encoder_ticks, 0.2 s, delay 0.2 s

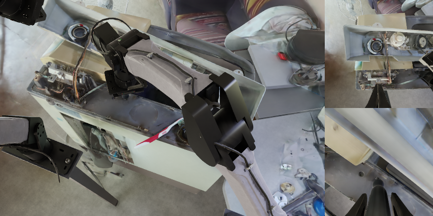R joints 63 139 123 -60 2 25, 245 161 58, 13 20 -97, 61 -79 -8, 38. L joints 17 65 74 -68 10 15, 259 363 260, 52 0 -85, 0 -100 0, 0. Camera -76 -77 705, 42 16 -89, 36 -93 0
2761,3630,3450,1367,2068,2332,38,2241,2783,2886,1273,2159,2214,0

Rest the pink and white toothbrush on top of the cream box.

2761,3522,3381,1371,2064,2322,38,2241,2783,2886,1273,2159,2214,0
